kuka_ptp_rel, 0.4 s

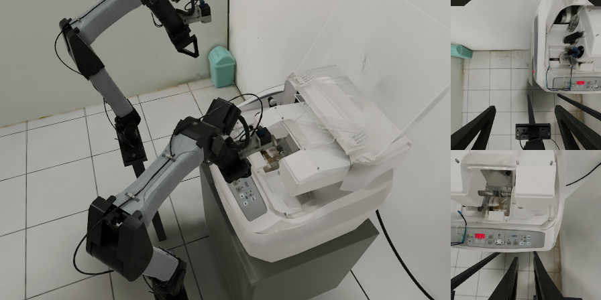R joints 39 73 72 -61 18 31, 266 -134 1014, 54 3 -84, 5 -100 -1, 25. L joints 12 76 98 -85 6 11, 268 320 1103, 47 -1 -88, -1 -100 0, 92. Camera 39 -591 1704, 23 60 -77, 93 -35 0

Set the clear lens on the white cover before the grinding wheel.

R: PTP_REL {A1 9.09, A2 6.66, A3 -2.78, A4 7.29, A5 5.54, A6 8.87}
R: GRIP(24.6)
